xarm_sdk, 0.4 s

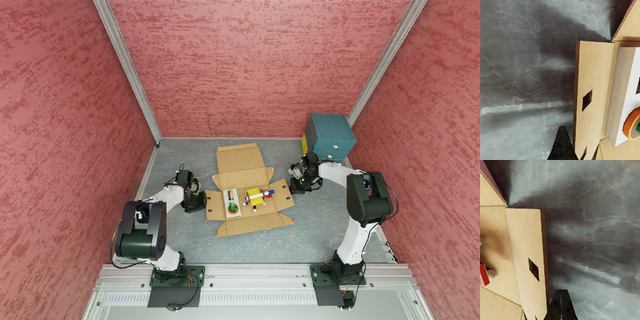R 352 -182 35, 5 42 -91, 16 -90 -41, 0. L 276 231 36, 19 -39 -90, 14 -90 42, 0. Camera -130 85 869, 64 -2 -77, -1 -100 2
right.set_servo_cartesian([352.2, -181.7, 35.0, -155.9, -6.6, 7.2])
right.set_gripper_position(0)
left.set_servo_cartesian([276.4, 231.1, 36.1, 155.2, -6.7, 12.1])
left.set_gripper_position(0)

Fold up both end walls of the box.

right.set_servo_cartesian([350.5, -151.6, 75.7, -164.4, -8.5, 8.2])
left.set_servo_cartesian([290.7, 202.6, 74.4, 163.1, -8.7, 11.7])
